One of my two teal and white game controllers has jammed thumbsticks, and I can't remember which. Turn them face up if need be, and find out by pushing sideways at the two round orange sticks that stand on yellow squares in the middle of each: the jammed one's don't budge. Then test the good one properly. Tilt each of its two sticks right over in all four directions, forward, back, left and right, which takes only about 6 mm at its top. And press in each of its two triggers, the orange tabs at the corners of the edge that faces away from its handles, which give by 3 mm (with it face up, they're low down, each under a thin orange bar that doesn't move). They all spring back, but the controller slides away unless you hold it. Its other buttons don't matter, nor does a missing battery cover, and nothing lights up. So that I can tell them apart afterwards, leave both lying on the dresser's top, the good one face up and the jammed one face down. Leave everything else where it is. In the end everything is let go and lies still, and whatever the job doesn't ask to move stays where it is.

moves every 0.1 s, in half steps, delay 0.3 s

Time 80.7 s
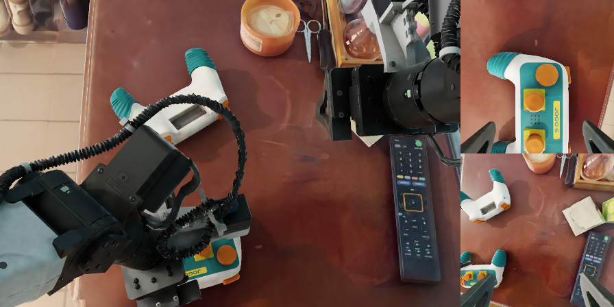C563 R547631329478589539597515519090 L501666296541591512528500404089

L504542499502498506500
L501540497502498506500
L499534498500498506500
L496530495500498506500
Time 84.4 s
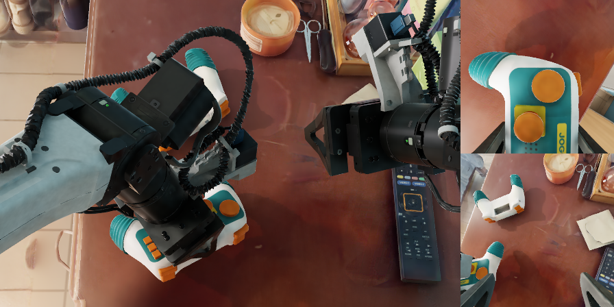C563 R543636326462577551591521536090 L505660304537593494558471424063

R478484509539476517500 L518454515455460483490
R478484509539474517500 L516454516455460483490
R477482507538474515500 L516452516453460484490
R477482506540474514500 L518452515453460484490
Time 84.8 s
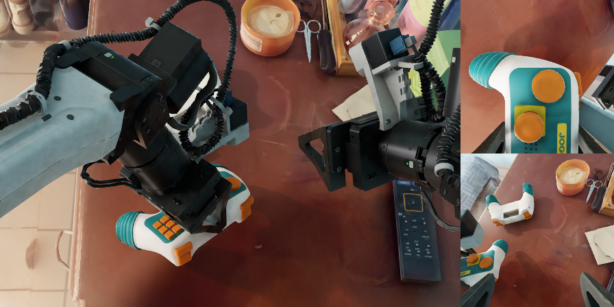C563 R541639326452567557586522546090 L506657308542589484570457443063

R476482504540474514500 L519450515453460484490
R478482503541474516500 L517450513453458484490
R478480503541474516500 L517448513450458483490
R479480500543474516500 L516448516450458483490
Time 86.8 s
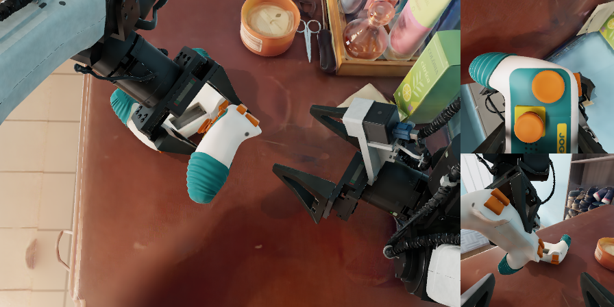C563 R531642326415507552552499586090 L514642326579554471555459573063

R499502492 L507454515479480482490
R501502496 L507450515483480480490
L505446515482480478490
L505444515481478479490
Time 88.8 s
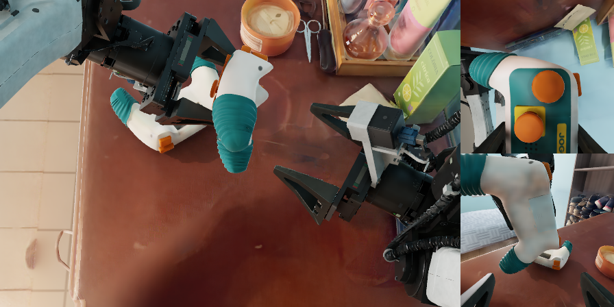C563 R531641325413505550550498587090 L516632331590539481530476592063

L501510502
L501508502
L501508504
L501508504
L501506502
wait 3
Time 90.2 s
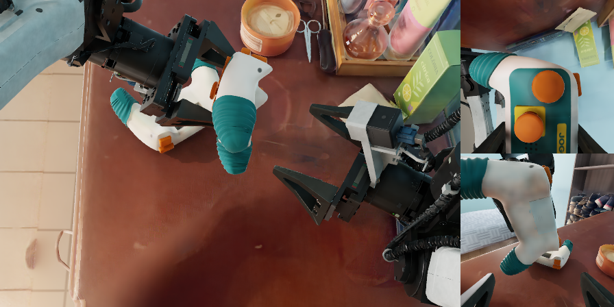C563 R528643325413507549549502587090 L516634332590539481530476592063

R470466543515506499500
R478468537515506499500
R483474533511506501500
R485472530511504503500
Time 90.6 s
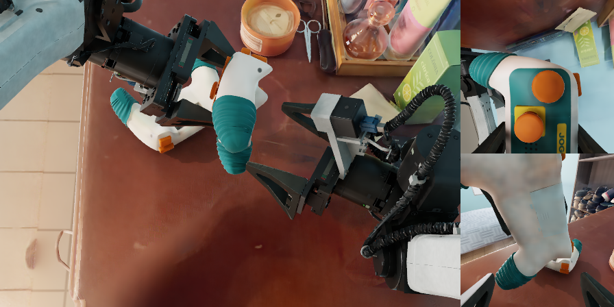C563 R521644329413509548548502588090 L516634332590539481530476592063

R480468530513502502500
R480468530513502502500
R480466528515502501500
R480466528513502502500
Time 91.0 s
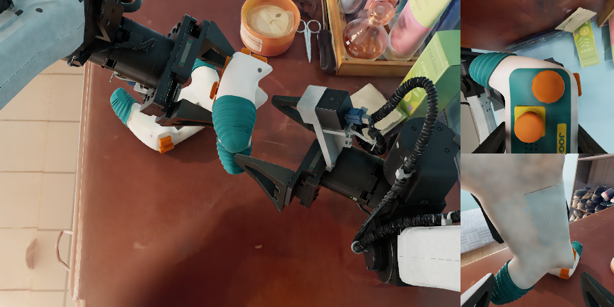C563 R520646330413510549549503587090 L516634332590539481530476592063

R485468524514502504500
R488466523514502504500
R494468519514502504500
R493464517514502504500
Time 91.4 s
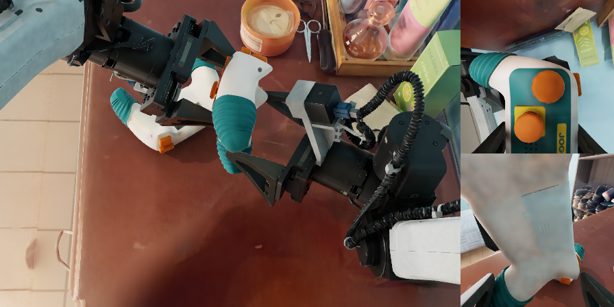C563 R517645332413510549549502587090 L516634332590539481530476592063

R493464517514500504500
R493466517513500502500
R494470515511500503500
R496482508509500501500
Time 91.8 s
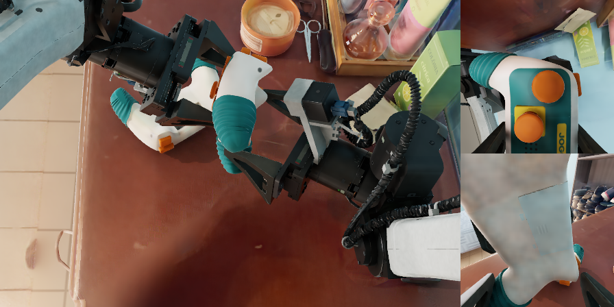C563 R517645332414509549550502587090 L516634332590539481530476592063

R499492503
hold
hold
hold
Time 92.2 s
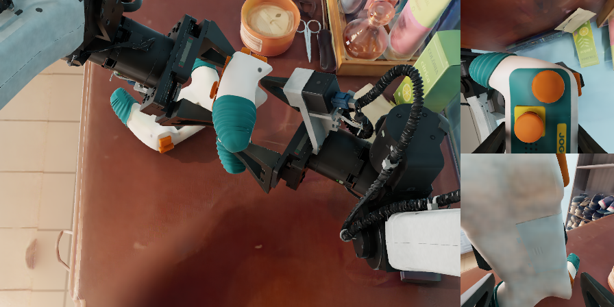C563 R516641334413506550550497587090 L516634332590539481530476592063

hold
R500500500498500501463
R500500500498500501463
R500500500498500501479
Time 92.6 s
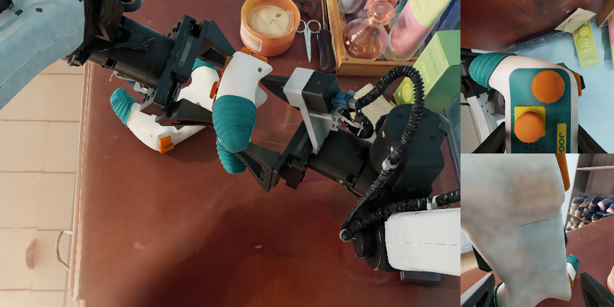C563 R516641334413506550550497587090 L516634332590539481530476592063

R502502499500502500484
R502502499500502500484
R502500499500502500484
hold
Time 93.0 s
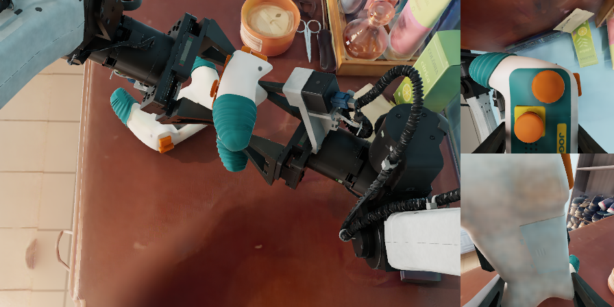C563 R516641334413506550549497587069 L516634332590539481530475592063

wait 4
R502502499500500500522
R502502499500500500522
R502502499498500501517
hold
R499502496
R499502496
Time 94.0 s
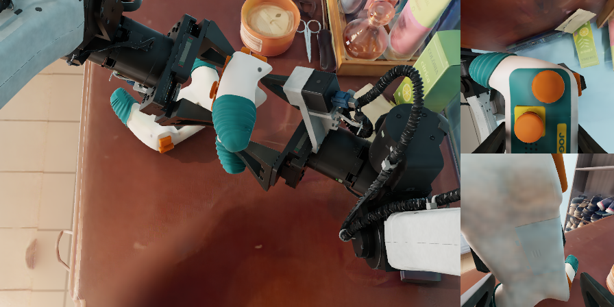C563 R516641335414505551551497586090 L516634332590539481530477593063

R499502496
R499502496
R517490482507498496500
R536478467515498493500
R535460459526498489500
R520446458535494484500
R500444462540492481500
R495448466541492478500
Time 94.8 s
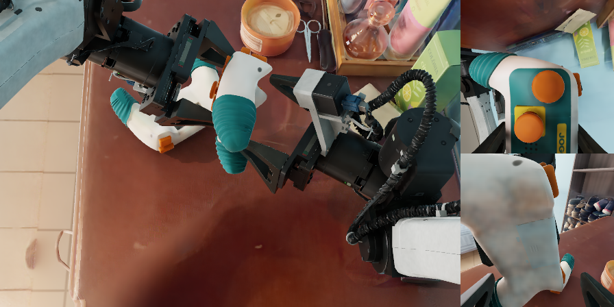C563 R521638333415504553553492584090 L516634332590539481530477593063

R491454473539494479500
R489456480537496479500
R481470494527496485500
R472480505517496488500
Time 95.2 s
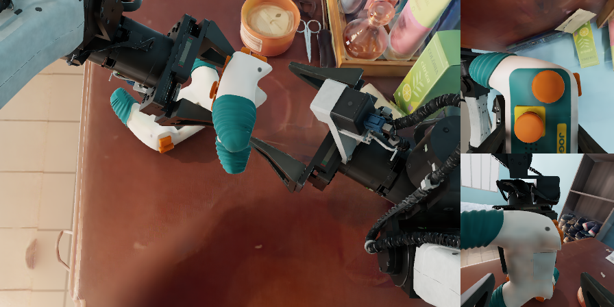C563 R522626328415498552550466580090 L516634332590539481530477593063

R471486514510498492500
R476490518507502496500
R482496523503504497500
R485496524503504497500
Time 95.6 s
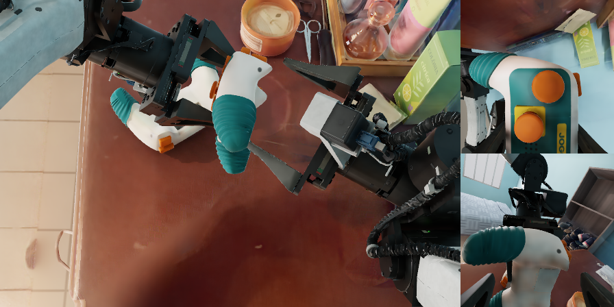C563 R518623326413497548545457579090 L516634332590539481530477593063

R485490524505504496500
R485488524506504498500
R488490521506504498500
R491492518503504497500
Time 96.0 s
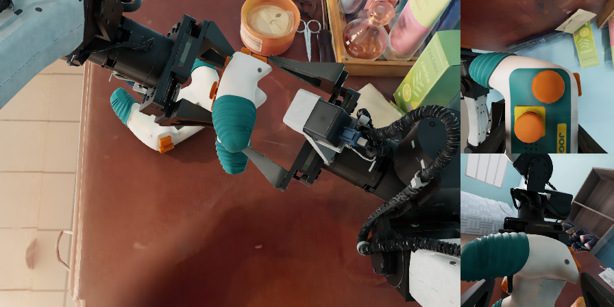C563 R515624327413498548545457579090 L516634332590539481530477593063

R496488514506504498500
R496484514508504498500
R497486511506504498500
R497486511506502498500
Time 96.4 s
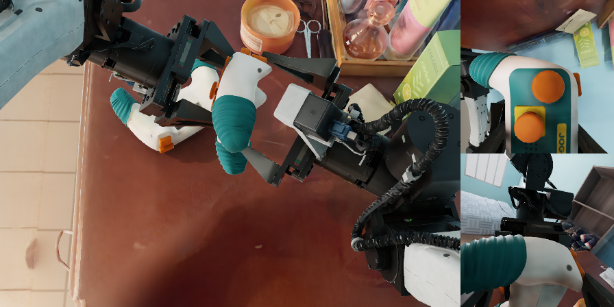C563 R514624328413499549545458579090 L516634332590539481530477593063

R499490509
R499496504
R499504503
R498504501
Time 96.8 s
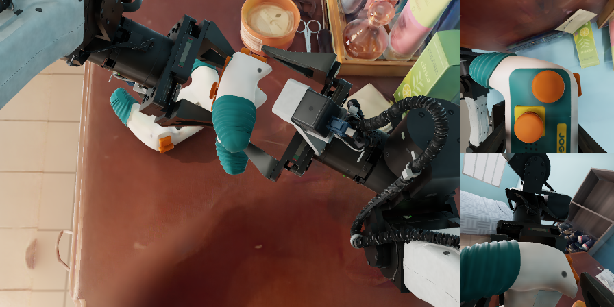C563 R514622330413497550545455577090 L516634332590539481530477593063

hold
hold
hold
hold
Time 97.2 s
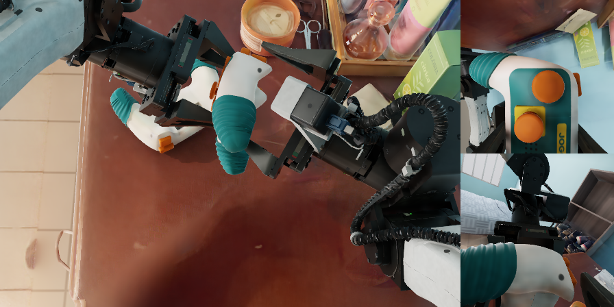C563 R514623330413498550545455577090 L516634332590539481530477593063

R500500500500500500462
R500500500500500500462
R500500500500500500480
R503498501498502501484
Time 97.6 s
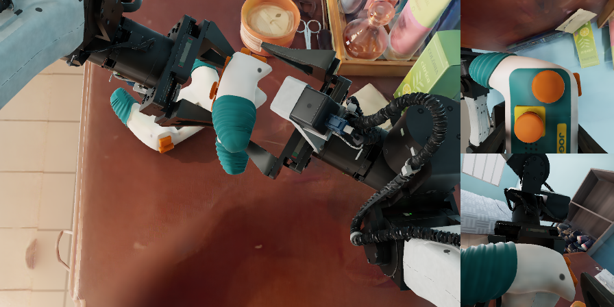C563 R514623330413498549545455577073 L516634332590539481530477593063

R503498501498502501484
R503500501498502501484
hold
hold
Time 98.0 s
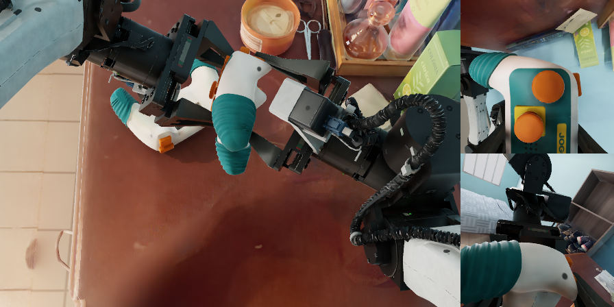C563 R514623330413498549545454577069 L516634332590539481529478593063

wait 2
R503500501498502501522
R503500501498502501522
R500500500498500501516
R499494496
R498492494
R498492494504496501500
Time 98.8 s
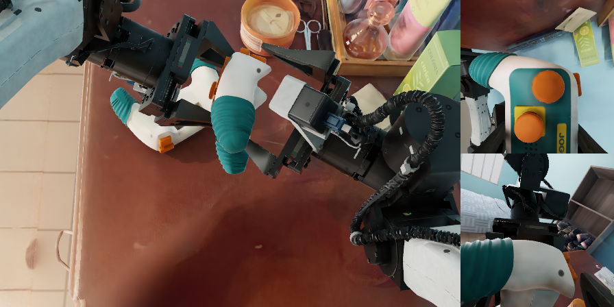C563 R514624330414500551546457577089 L516634332590539481530475592063

R498492494504496501500
R499494496
R524494482
R550496465
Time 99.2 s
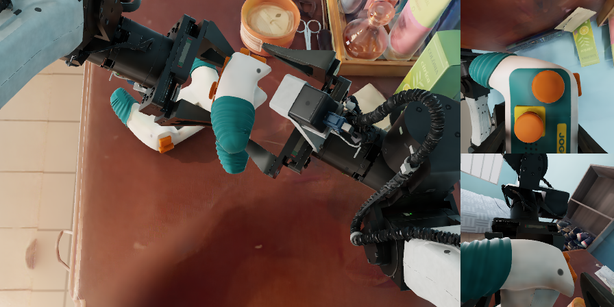C563 R514624330414500551546457577089 L516634332590539481530475592063

R555500461
R557518448 L494510494508502512490
R555530442494492500500 L491518486516508522490
R548534447491490499500 L488520483518510524490
R524528458492490501500 L486524475523514531490
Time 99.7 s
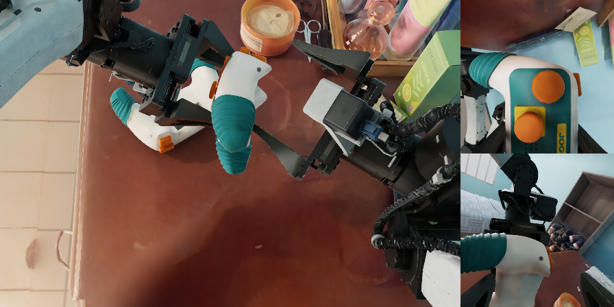C563 R523619327415496553548452573090 L516634332590539481530476592063

R499524471492488501500 L486526469529518537490
R491528478490490501500 L484526463533522542490
R493526485492494501500 L481528462536524545490
R496526487492496501500 L478534463534522546490
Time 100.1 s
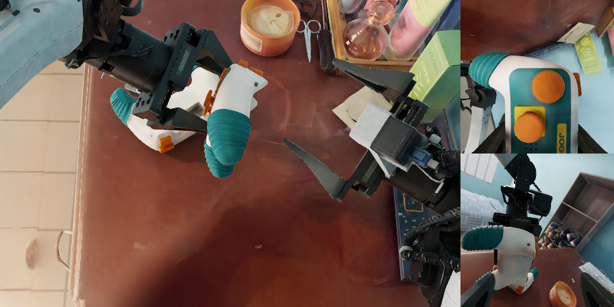C563 R530620323415496552548452574090 L514638329582555483538471588063

R496528489490496501500 L474540464533522548490
R498524492492498501500 L469548462531522551490
R499514496 L467554462530522553490
R500508500 L463556464530522553490
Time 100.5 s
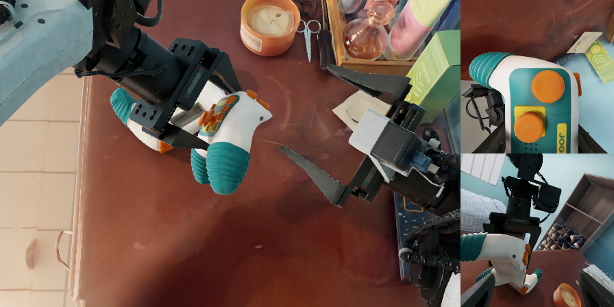C563 R529622321414497551546454576090 L512640325569572487552464577063

R500506500 L462552466532520553490
R500506500 L461550471534520554490
R500506500 L463546476536520553490
L463546483538520553490
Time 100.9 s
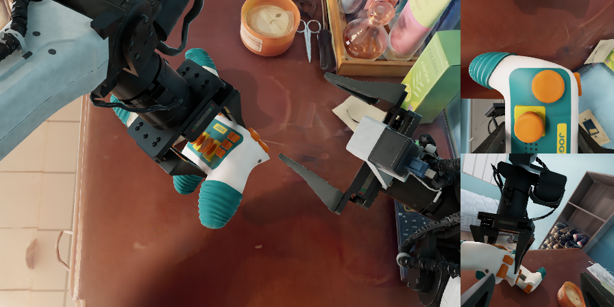C563 R529622321414497550546454576090 L510645319553584491565466568063

L462546487540520552490
L461544491543520553490
L463540495545520553490
L464536499545520553490
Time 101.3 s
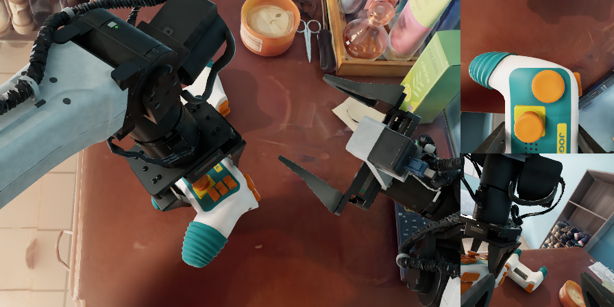C563 R529623321414498550546456577090 L507651312533594499578474557063

L461534502545518553490
L463538508546518552490
L464540512543516549490
L469530521538512540490
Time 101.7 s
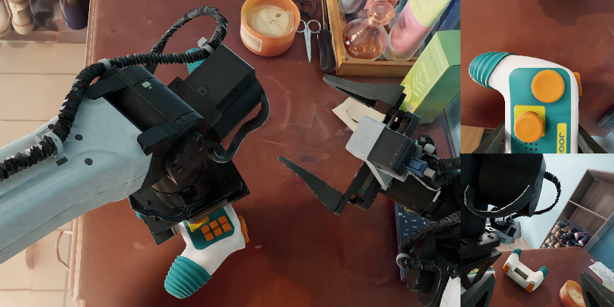C563 R529623321414498550546456577090 L505656306514598511588483544063

L474524530534508533490
L477522533530506528490
L480524528526506527490
L480528523521506527490
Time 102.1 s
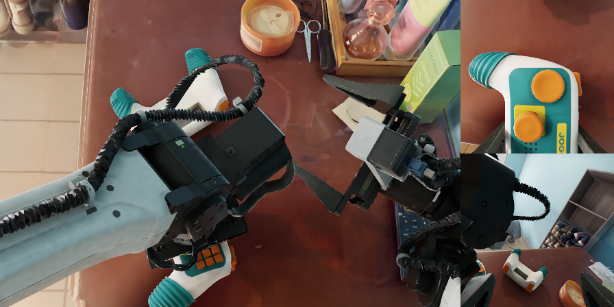C563 R529623321414498550546456577090 L503662304500597523593491535063

L482530521519506527490
L480534521519504527490
L479536519517504528490
L479532519515504527490
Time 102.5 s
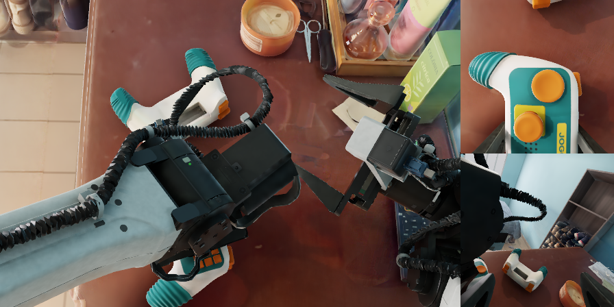C563 R529623321414498550546456577090 L502663305498596529594492533063

L479524519514502525490
L479520519514502523490
L478518518511502522490
L478518516511502522490
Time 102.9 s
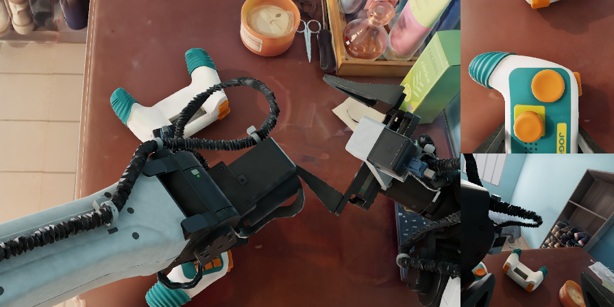C563 R529623321414498550546456577090 L502666305495595532595494532063

L478518516509502522490
L479516513509502520490
L483506512509502516490
L487498511509502510490
